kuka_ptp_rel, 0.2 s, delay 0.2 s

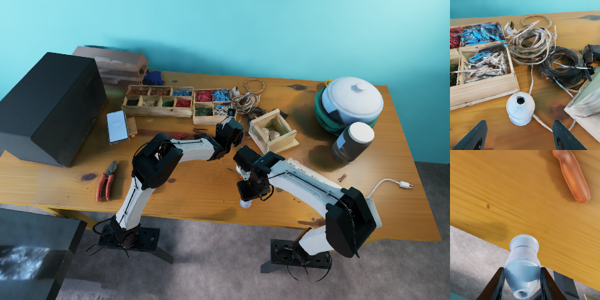R joints 46 86 60 -61 -8 21, 167 -107 100, -5 14 -99, 41 -90 -15, 38. L joints -43 129 84 9 -29 -20, 483 -27 77, 86 -12 -50, -14 -99 0, 68. Camera -133 -33 935, 50 3 -86, 8 -100 2

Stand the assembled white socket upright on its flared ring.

R: PTP_REL {A1 -0.03, A2 -0.11, A3 0.02, A4 -0.10, A5 -0.06, A6 -0.02}
R: GRIP(31.7)
L: GRIP(67.5)
